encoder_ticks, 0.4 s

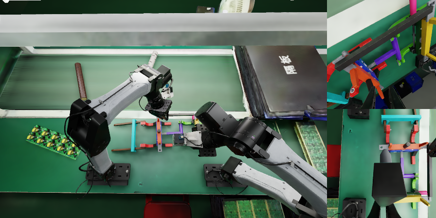R joints 48 57 61 -73 -18 -41, 96 -84 214, -1 46 -89, 100 4 1, 9. L joints -36 109 90 -77 26 -12, 226 12 136, -34 -30 -89, -32 -86 41, 21. Camera 3 5 773, 38 2 -92, 1 -100 -2
2595,2702,2747,1216,1842,1579,9,1633,3289,3076,1171,2346,1909,21

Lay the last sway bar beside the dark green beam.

2570,2678,2691,1230,1833,1560,0,1628,3326,3090,1142,2378,1906,22
